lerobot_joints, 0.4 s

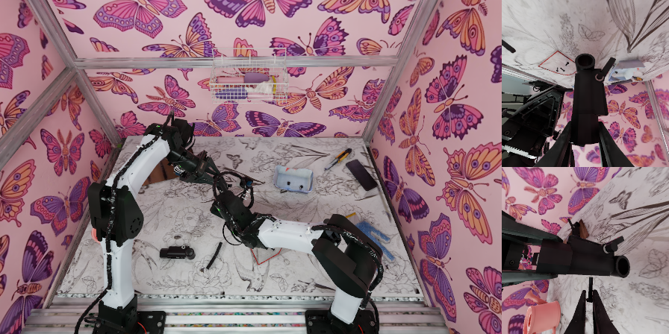R joints 54 100 59 12 23 66, 343 53 142, 78 42 -47, -5 -70 -71, 7. L joints -16 125 121 -81 48 -92, 387 64 188, -15 -74 -66, 97 -25 6, 30. Camera -116 -51 884, 62 0 -78, 0 -100 -1
{"right_j1.pos": 54.4, "right_j2.pos": 100.3, "right_j3.pos": 58.8, "right_j4.pos": 12.1, "right_j5.pos": 22.7, "right_j6.pos": 65.7, "right_grip.pos": 7, "left_j1.pos": -16.1, "left_j2.pos": 125.3, "left_j3.pos": 121.1, "left_j4.pos": -80.5, "left_j5.pos": 48.0, "left_j6.pos": -92.3, "left_grip.pos": 33}

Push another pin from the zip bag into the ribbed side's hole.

{"right_j1.pos": 54.5, "right_j2.pos": 100.3, "right_j3.pos": 58.6, "right_j4.pos": 12.1, "right_j5.pos": 22.5, "right_j6.pos": 65.7, "right_grip.pos": 0, "left_j1.pos": -16.1, "left_j2.pos": 124.9, "left_j3.pos": 120.6, "left_j4.pos": -82.5, "left_j5.pos": 48.1, "left_j6.pos": -92.2, "left_grip.pos": 0}
